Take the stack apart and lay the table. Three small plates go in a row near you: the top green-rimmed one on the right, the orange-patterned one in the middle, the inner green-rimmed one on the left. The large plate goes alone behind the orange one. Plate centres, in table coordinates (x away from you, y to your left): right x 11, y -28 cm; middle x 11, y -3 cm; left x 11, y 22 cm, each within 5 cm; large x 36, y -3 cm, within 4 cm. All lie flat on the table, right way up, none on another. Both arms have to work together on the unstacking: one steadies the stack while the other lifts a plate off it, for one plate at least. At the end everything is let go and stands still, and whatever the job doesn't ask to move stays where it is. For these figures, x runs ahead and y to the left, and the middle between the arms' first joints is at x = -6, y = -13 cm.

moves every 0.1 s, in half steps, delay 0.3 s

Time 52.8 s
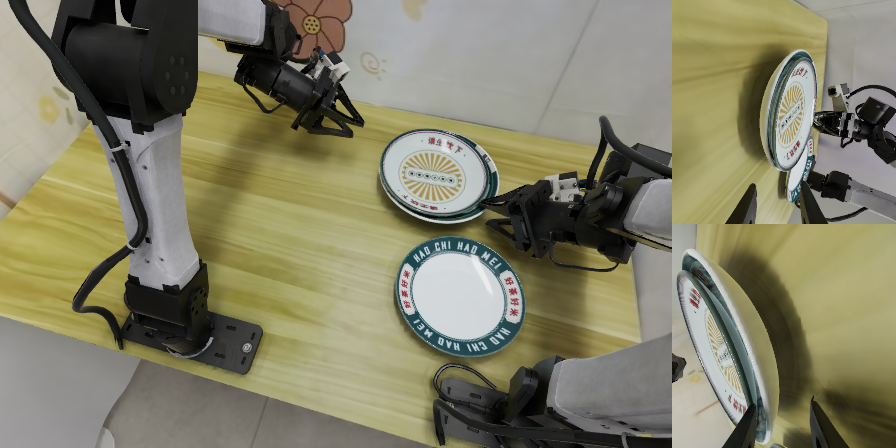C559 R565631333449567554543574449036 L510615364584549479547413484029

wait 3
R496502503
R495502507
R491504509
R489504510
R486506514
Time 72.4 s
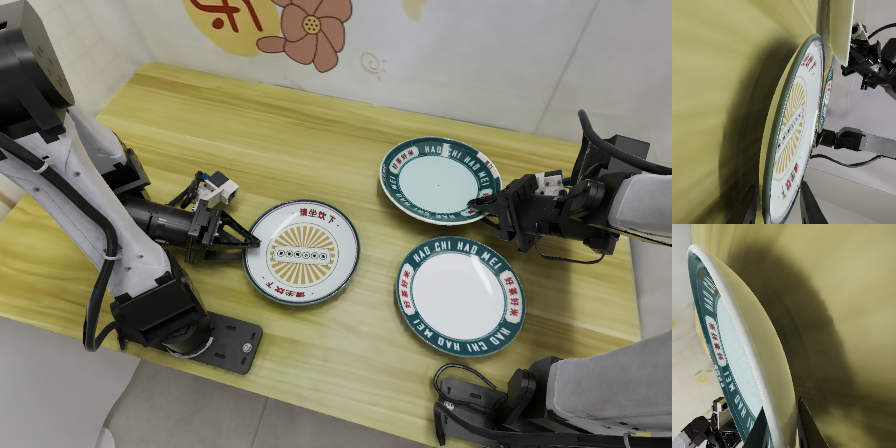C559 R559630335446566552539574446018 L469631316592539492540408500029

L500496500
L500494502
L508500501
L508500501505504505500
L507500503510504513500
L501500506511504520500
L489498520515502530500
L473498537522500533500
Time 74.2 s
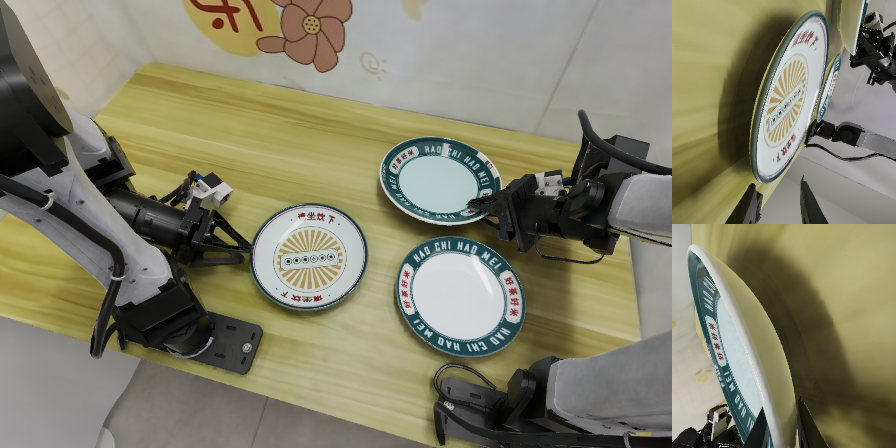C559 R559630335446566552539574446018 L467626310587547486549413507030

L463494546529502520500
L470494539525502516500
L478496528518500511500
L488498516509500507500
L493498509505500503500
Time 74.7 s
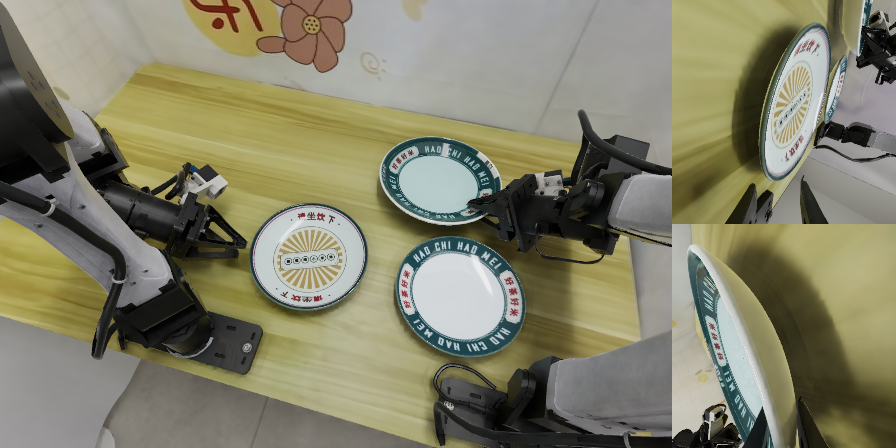C559 R559630335446566552539574446018 L464626314584554489554416498030

L497498507
L499500504
hold
hold
hold
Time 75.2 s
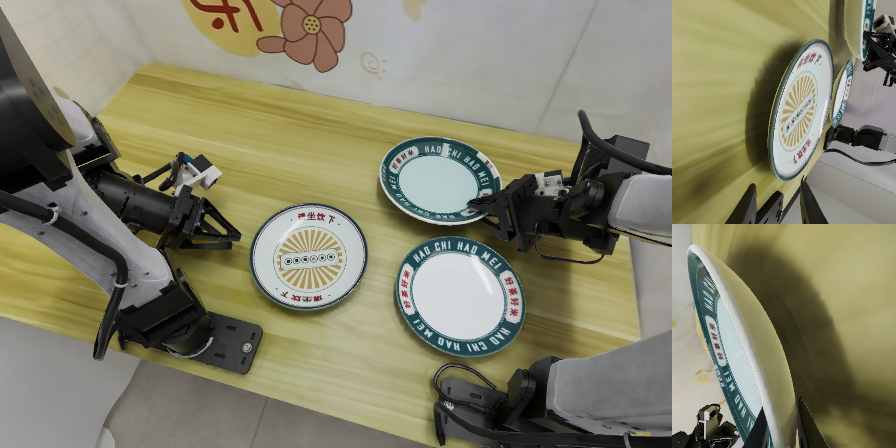C559 R559630335446566552539574446018 L462625316582556491556417495030

R500484502 L499478506
R501468504 L498454512
R500446512 L496448539503500508500
R499430516504502497490 L496456563504500512500
R498418525509502494490 L499460571500500512500
R488404536511508494490 L502470577496496513500
R479392544513512494490 L505482582494494513500
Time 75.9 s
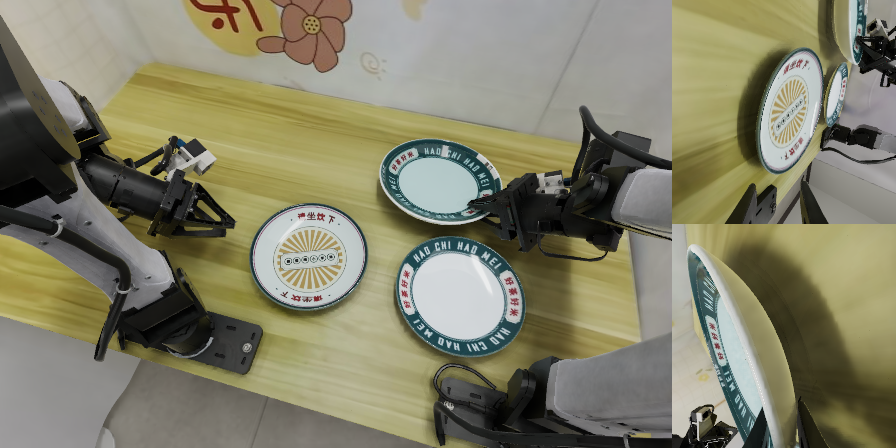C559 R558629333446569548538571441018 L460618321579560492560420490030

R472380551515516494490 L506490586492494513500
R480392550518512497490 L506500562489494508500
R474386553518516497490 L504502560489494510506
R465372558519518495490 L501504569490496514506
R455356562521522493490 L499504585493498517500
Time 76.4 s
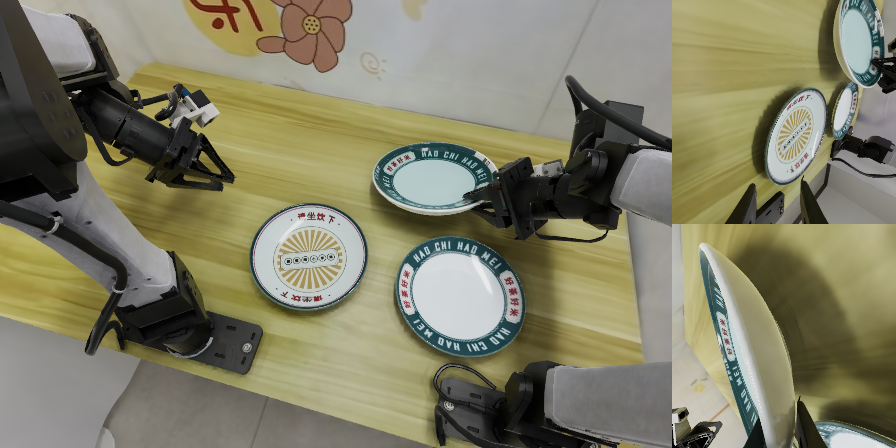C559 R554623334454577544538562432017 L460613337572569492568428487030

R469366558528518498490 L499508559492496513500
R483374555535512503490 L500512528491496508500
R477360560535514501490 L502512538491498509500
R475362559535508503490 L502512536493500509500
R477366558539504506490 L504514526493500505500
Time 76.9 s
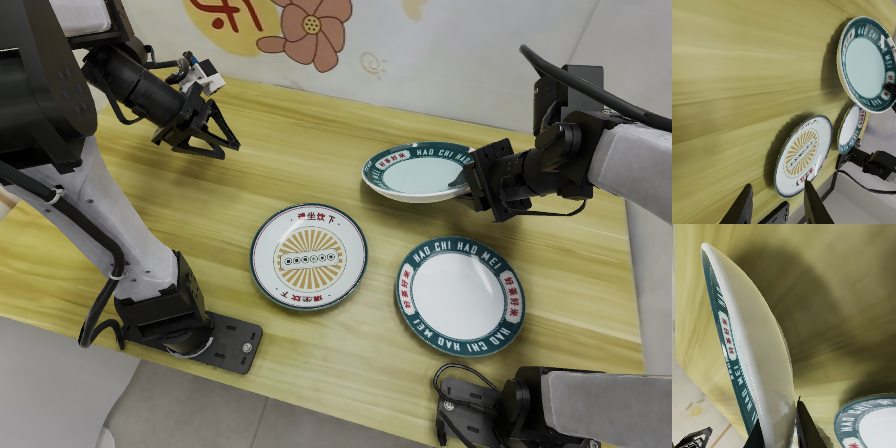C559 R549618335465584541535552422017 L459611348566575493574434488035

R469356560537508504490 L502514538493498509500
R474364555535506503490 L502514536495500507500
R475368557539504504490 L504514524493500505500
R471362561537508504490 L503514534493500509500
R459350561532516499490 L511516557494500511500
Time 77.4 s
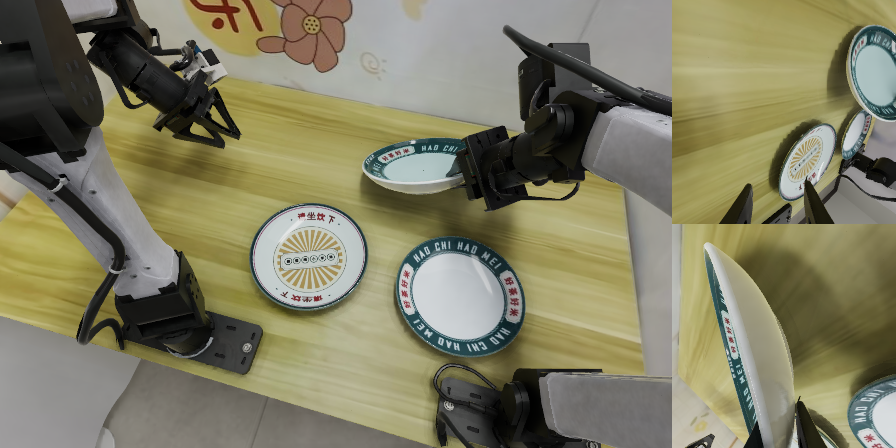C559 R546613337472587540532548418017 L459611356562578493577438487035

R461354561533512501490 L514516546493500509500
R475372561537508506490 L509520521490498504500
R475370557533516503490 L511520533493498505500
R468370554526518500490 L516518546493498507500
R470372555531514501490 L516520536493500505505
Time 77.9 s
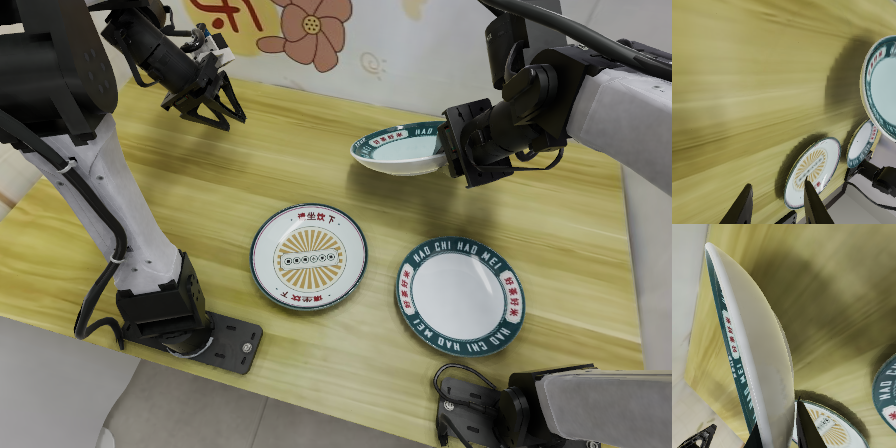C559 R540605340477588542530548417016 L460611363558581492580442486035

R469362560535516504490 L528526538491498506505
R470358555533520501490 L538530551492498503500
R476370552535496488490 L550534557492498503500
R486384549542474483490 L549536553492498501500
R498396541542470485490 L534530535492496501500
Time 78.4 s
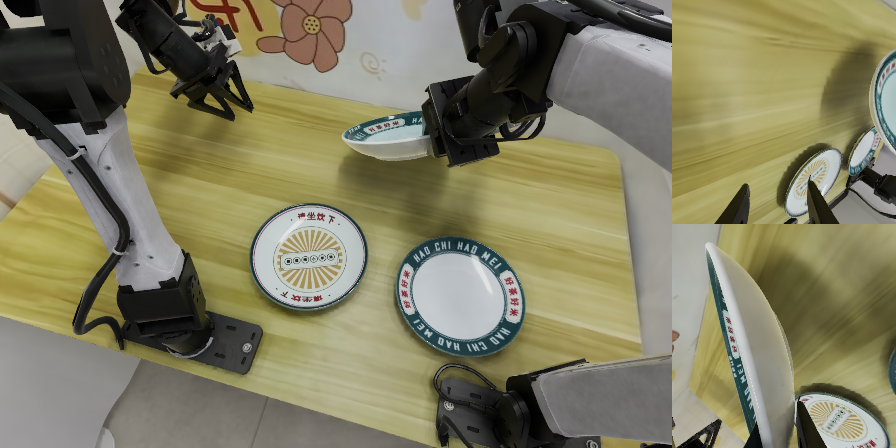C559 R535599342486591539526541413016 L463611371555583492582445485039

R501402534544444471490 L520524521492496501500
R499402535548418456490 L510520511494496499500
R497402533551390441490 L507520507494496499500
R497402533552372433490 L509522505494498499500
R495402533553362427490 L509522505494498499500
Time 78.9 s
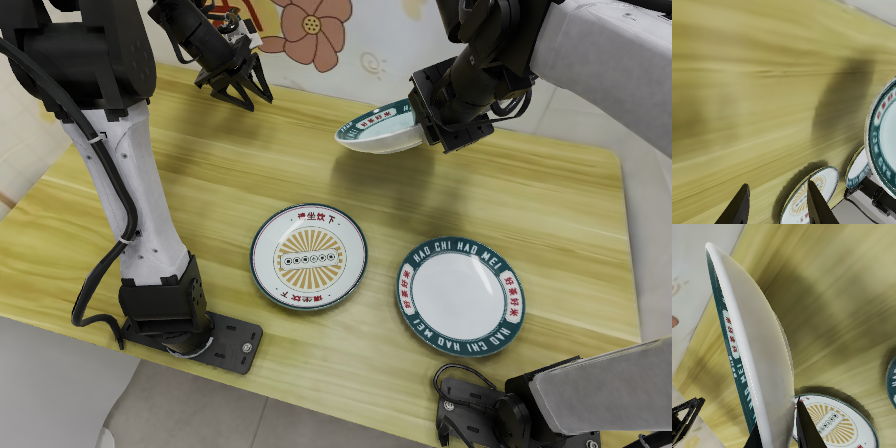C559 R533596345489591540552540424016 L469613378554584492583445486039

R495402533553358425490 L509518503
R494402535555356424490 L507510503
R494400535555354424490 L504502501
R491402534553352425490
R489400534553352427490
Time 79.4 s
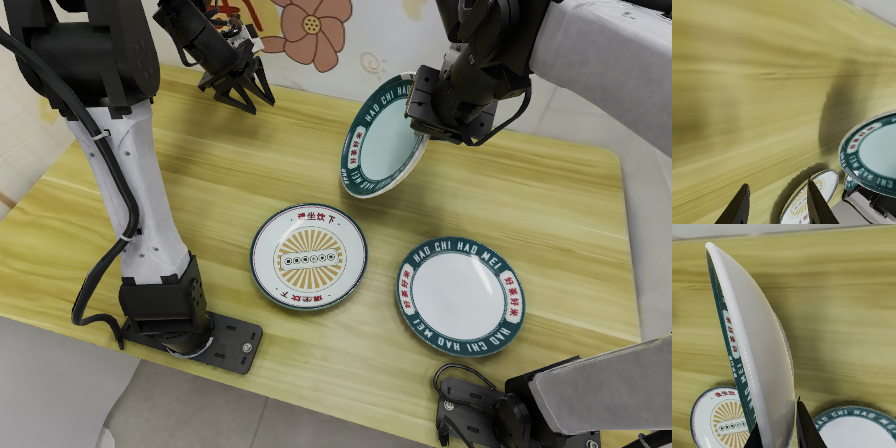C559 R533596345491591541599512496016 L469616378554584490583445488039

R489402534553354427490
R489404532551356427490
R489404530550362431490
R489404530550370435490
R488410528546386444490
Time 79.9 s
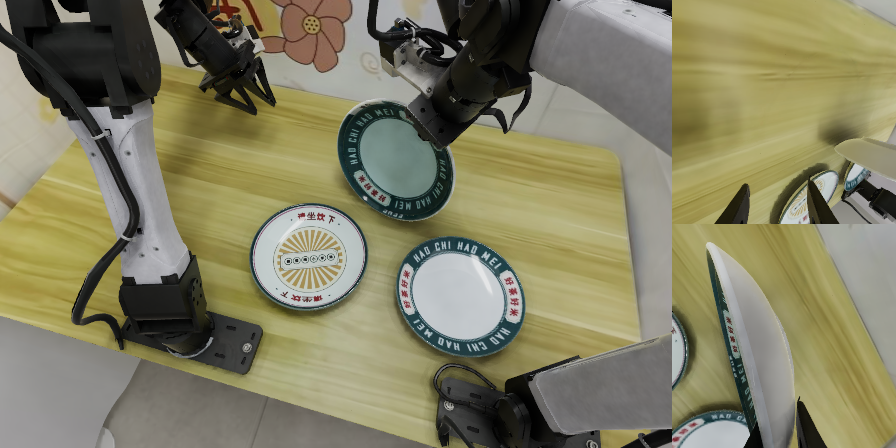C559 R532595345491590542559471575016 L469616378554584490583445488039

R492414526543402451490
R491422532546434470490
R490432538550460486490
R490442538553478500490
R496450523545488503490
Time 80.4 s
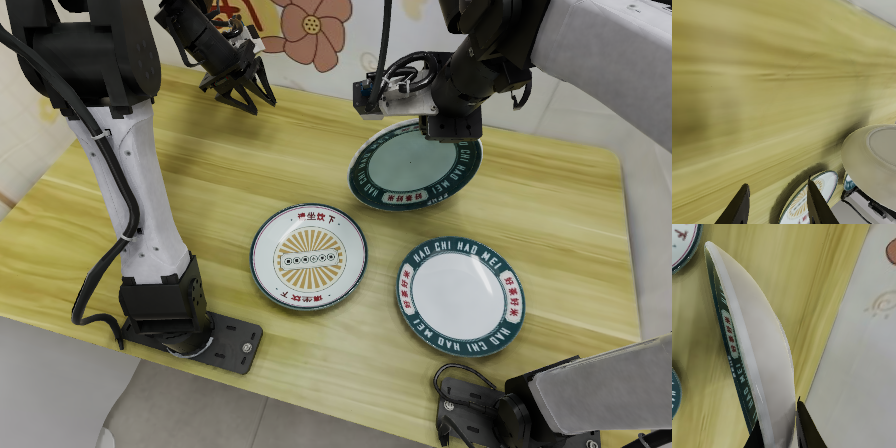C559 R531594346489589545488454588016 L470616378554583490583445488039

R498454514537494504490
R499460516533496505490
R500460512527498504490
R500464510525498502490
R500468512527498504490
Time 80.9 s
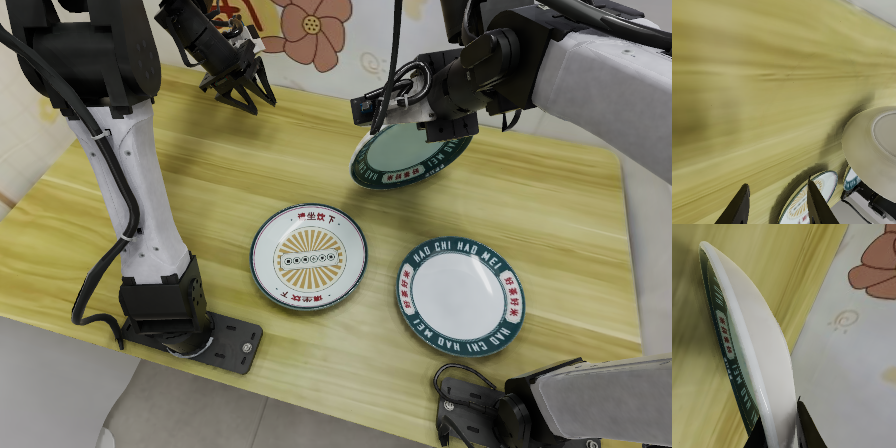C559 R529594352484577562482436575017 L470616378554583490582445488039

R498472514527498504490
R500472510523498502490
R501472504516500501490
R502472502512500500490
R502470502510500500490
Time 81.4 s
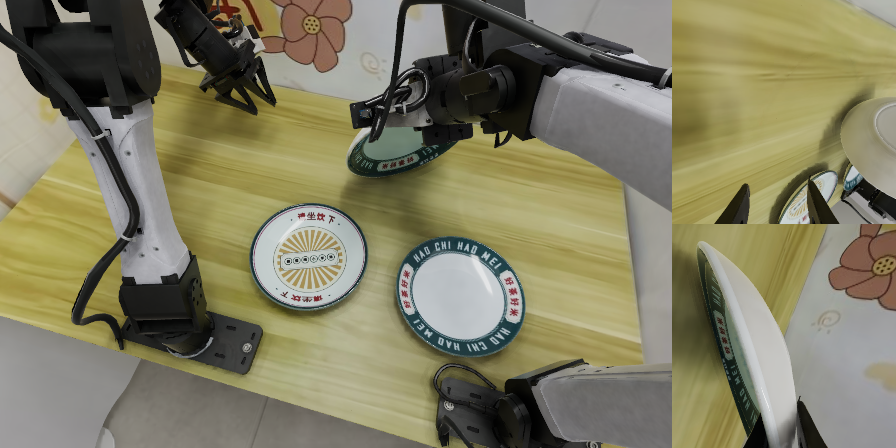C559 R528594354481570569483428568017 L470616378554583490582445488039

R500470502510498500490
R500470502510498500490
R500470502510500500490
R500472502510500500490
R500472502510500500490
R503472504508500501490
R501474504509500503490
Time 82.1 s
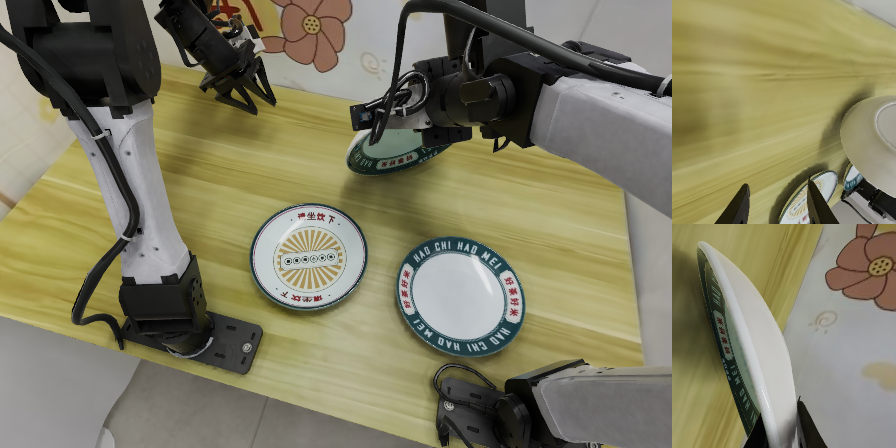C559 R528594354481569570483427567017 L470616378554583490582445488039

R501474506509500503490
R501474504507500503490
R501474506507500503490
R501476506507502503490
R499478506507500503490
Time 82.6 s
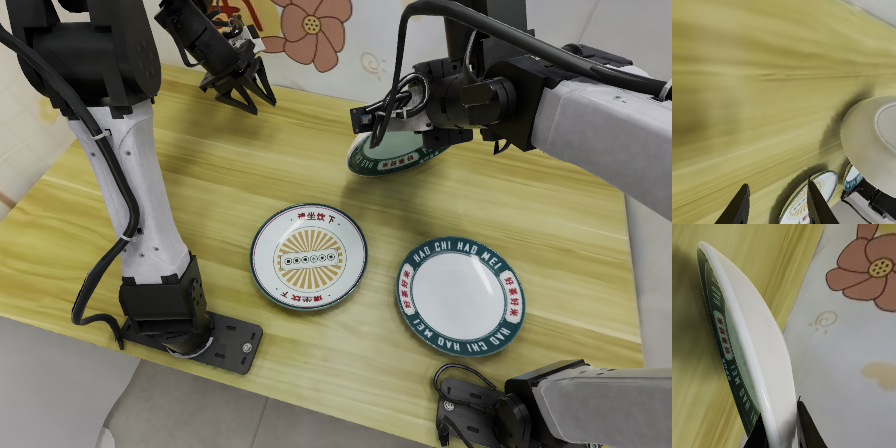C559 R528594353481569570482427566017 L470616378554583490582445488039

R499482506
R499486506
R497488507
R497488505
R497488505
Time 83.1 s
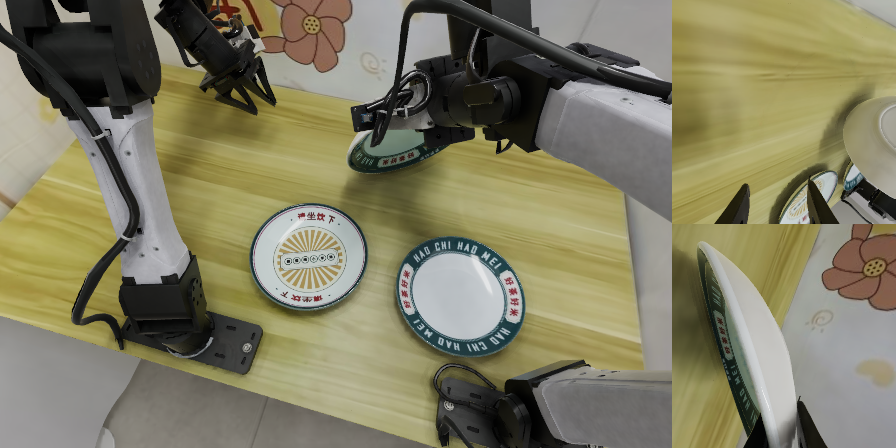C559 R529593353481567571482426565017 L470616378554583490582445488039

R499490504
R499490504
R499490504
R499492504
R498492502
R500494502
hold
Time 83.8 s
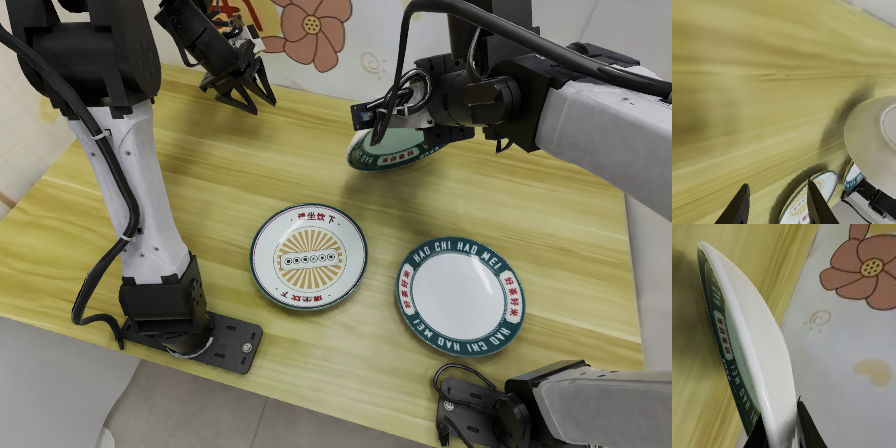C559 R528592354481567572482426564017 L470616378554583490582445488039

hold
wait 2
R501510496502500500490
R501518494504500501490
R502526489
R505546481
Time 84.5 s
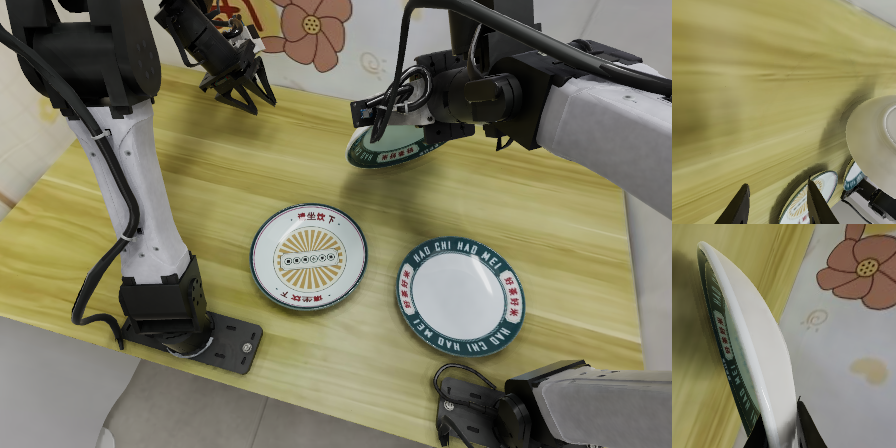C559 R528591354481566573483425564017 L470616378554583490582445488039

R506568477487500496490
R505572481487500496490
R505568483487500496490
R504562485489500496490
R504562485489500496490
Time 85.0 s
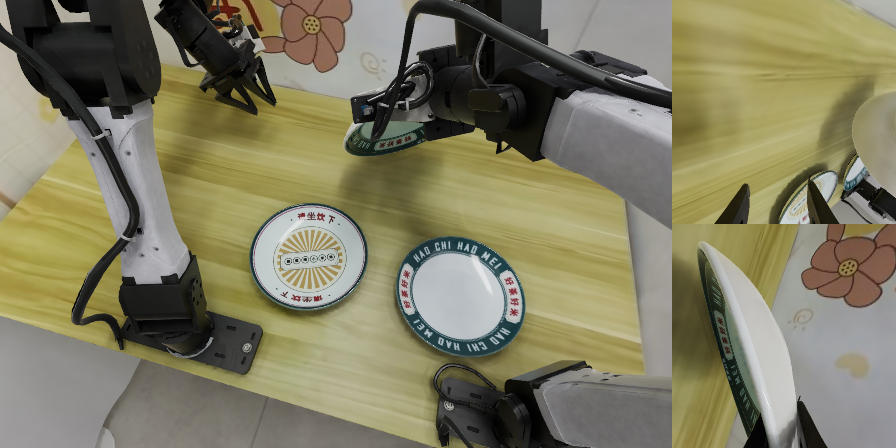C559 R528590355479561577484420558017 L470616378554583490582445488039

R506560485487500496490
R505558483487500496490
R503556483487500496490
R503556483487500496490
R506554485487500496490
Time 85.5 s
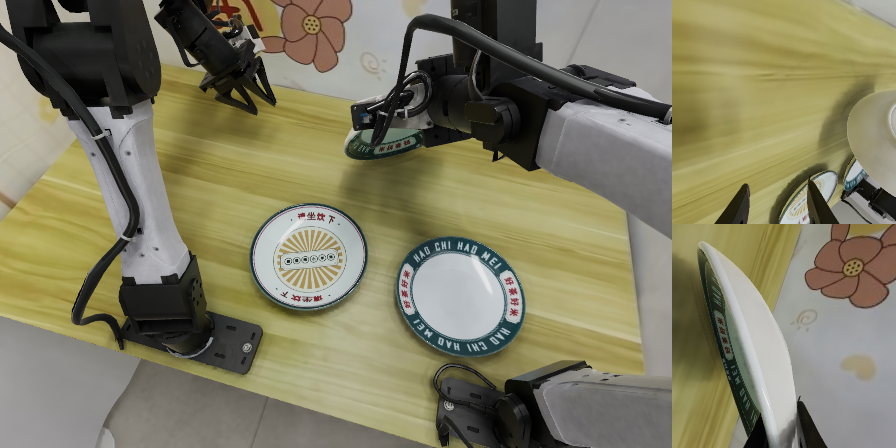C559 R528591355479560577484420558017 L470616378554583490582445488039

R506552485487500496490
R504546485489500496490
R501530492491500497490
R501524496494500499490
R503522495494500499490
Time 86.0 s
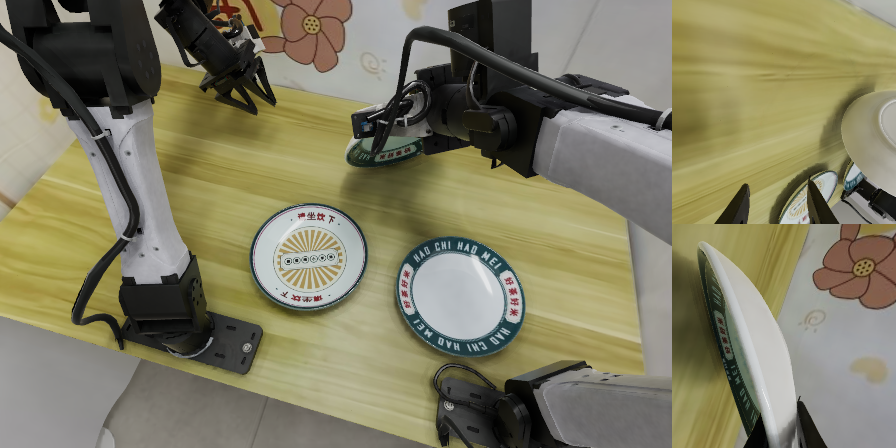C559 R528595354480562576484422560017 L470616378554583490582445488039

R501522496494500499490
R501520494494500499490
R501520494494500499490
R501520496494502499490
R501520496494500499490
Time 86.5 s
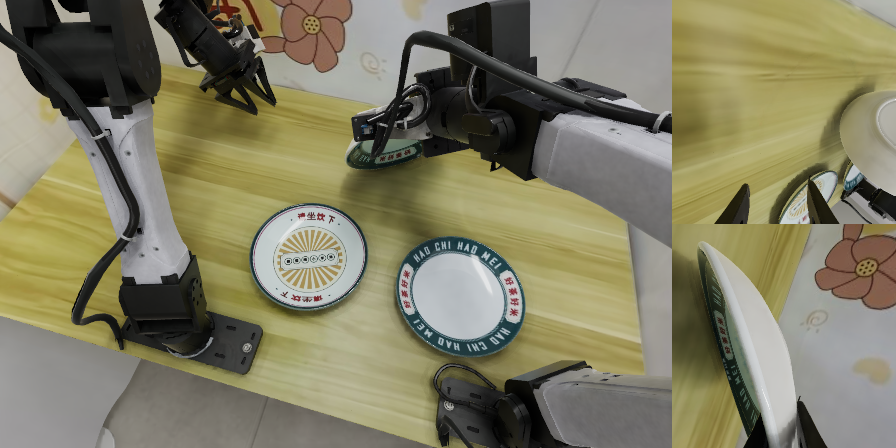C559 R528595354480562576484421560016 L470616378554583490582445488039

R503518495494502499490
R501518496494500499490
R501518496
R501518496
R501516496
R501516496
R501516496
R501516496
R501516496
R501514496
R499514496
R499514496
R501514496
R501514496
R501514496
R499514496
R499510496
R499508496
R499508496
R499506496
R499508496
R500506498
R500506498
R499506496
R500506498
R500506498
R500506498
R500506498
R499506496
R499506496
R500506498
R500506498496500499514
R500506498496500499506
R500504498
R499486504
R497474509509500503500
R497474509509500503500
R497476509509500503500
R497476509509500503500
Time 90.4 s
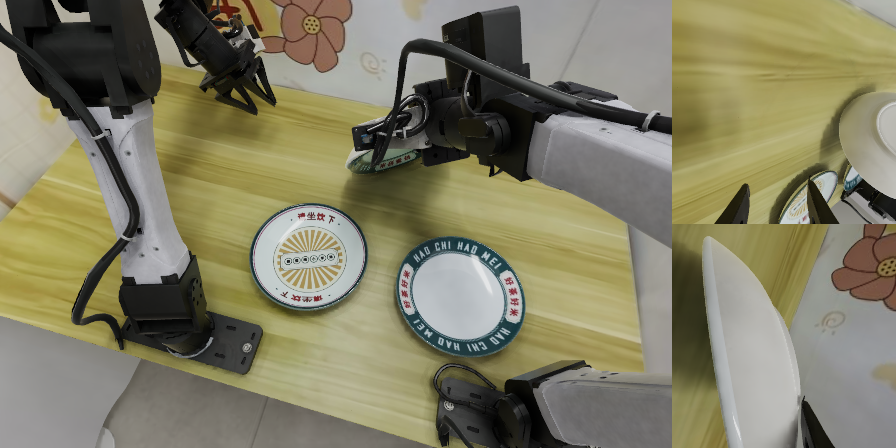C559 R529599352481567572483425564023 L470616378554583490582445488039

R497476509508500501500
R499480506506500501500
R499480504
R499482504
R499482504
R501482504
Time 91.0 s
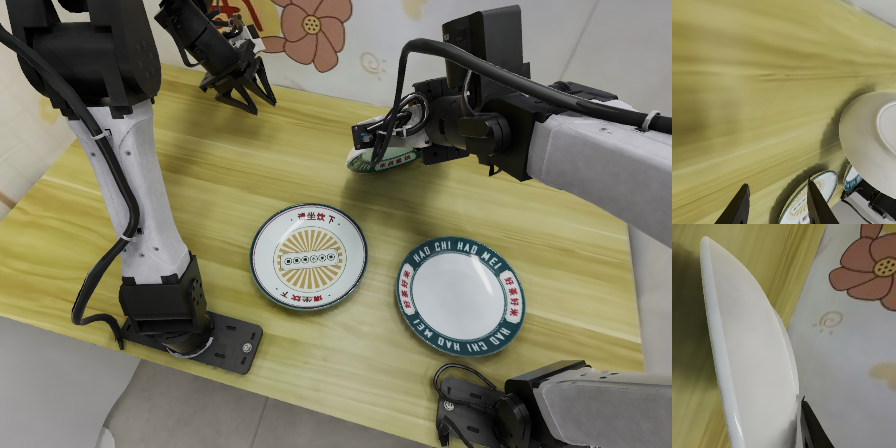C559 R529599352481566573483425563023 L470616378554583490582445488039

R501484504
R499484504
R498486502
R500494500
R502504498
R502512498
R500514498
R500514498
